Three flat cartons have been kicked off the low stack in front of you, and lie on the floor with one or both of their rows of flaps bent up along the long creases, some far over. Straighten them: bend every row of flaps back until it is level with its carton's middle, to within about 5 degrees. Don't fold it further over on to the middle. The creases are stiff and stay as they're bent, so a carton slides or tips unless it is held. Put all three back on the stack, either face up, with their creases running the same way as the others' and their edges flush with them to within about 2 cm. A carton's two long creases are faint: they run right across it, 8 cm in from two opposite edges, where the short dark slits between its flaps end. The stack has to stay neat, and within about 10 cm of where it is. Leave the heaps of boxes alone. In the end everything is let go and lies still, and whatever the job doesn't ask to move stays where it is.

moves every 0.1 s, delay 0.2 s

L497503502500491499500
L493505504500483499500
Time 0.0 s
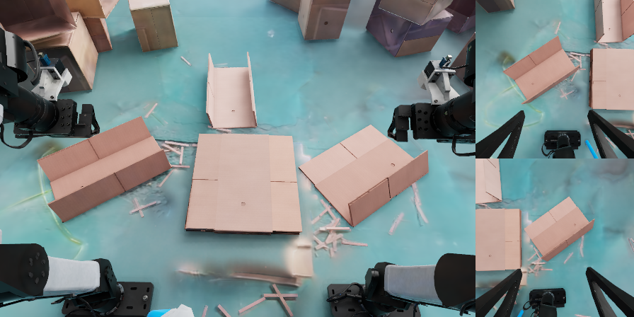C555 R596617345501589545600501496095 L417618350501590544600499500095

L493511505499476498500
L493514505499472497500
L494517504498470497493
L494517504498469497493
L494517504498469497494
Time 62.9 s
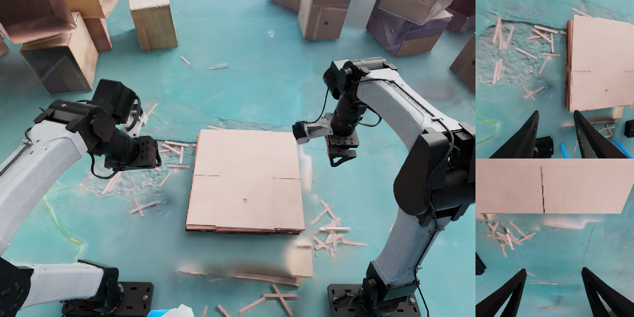C555 R567656362501600499503501600082 L450647347518594530598483497053

hold
hold
hold
hold
hold
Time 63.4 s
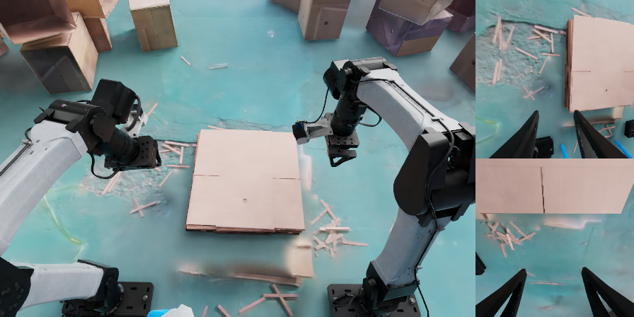C555 R567656362501600499503501600082 L450647347518594530598483497053

hold
hold
hold
hold
hold
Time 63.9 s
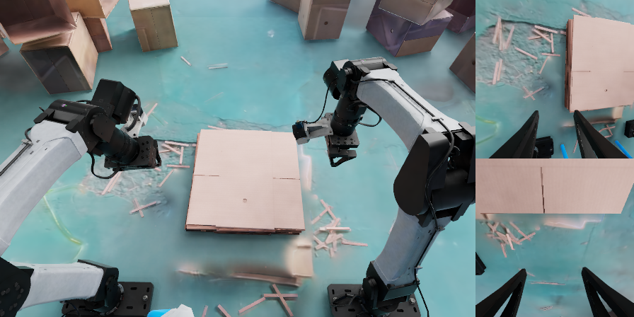C555 R567656362501600499503501600082 L450647347518594530598483497053

done
